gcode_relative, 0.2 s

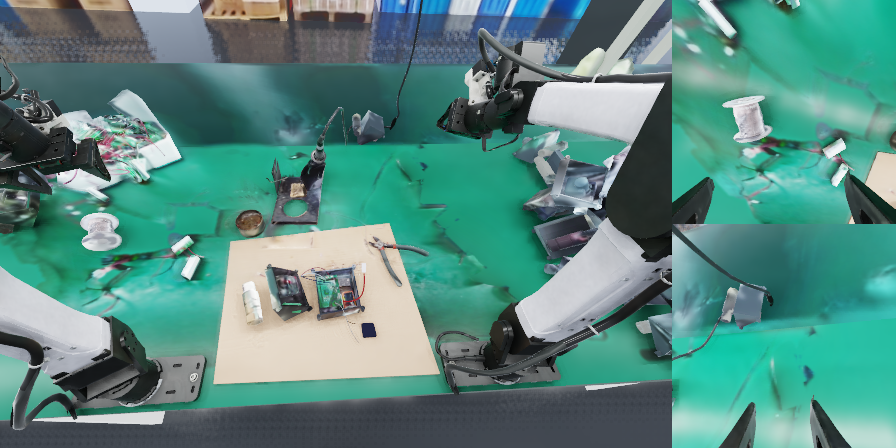R 481 -306 173, 74 18 -64, 2 -97 -25, 37. L 301 441 184, 20 0 -98, 26 -96 5, 92. Camera -83 -2 552, 59 -5 -80, -5 -100 2

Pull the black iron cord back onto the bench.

T1 G91 G1 X23.2 Y5.5 Z-15.1 A1.8 B-2.1 C-0.3 S36.3
T2 G91 G1 X2.7 Y9.2 Z-13.2 A-0.4 B2.0 C1.5 S91.8
